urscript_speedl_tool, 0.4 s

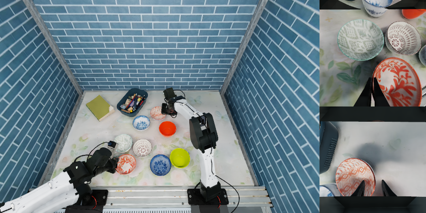R 49 811 620, -19 89 41, 98 21 -1, 39. L -231 814 293, 32 78 53, 93 -15 -33, 6. Camera 883, 0 77 64, 100 0 0

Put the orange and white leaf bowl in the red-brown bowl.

speedl(in_tool([-0.140, -0.016, -0.149, 0.09, 0.07, -0.22]), a=5) # right
rq_move(146) # right
speedl(in_tool([0.214, 0.049, -0.049, 0.00, 0.02, 0.00]), a=5) # left
rq_move(255) # left
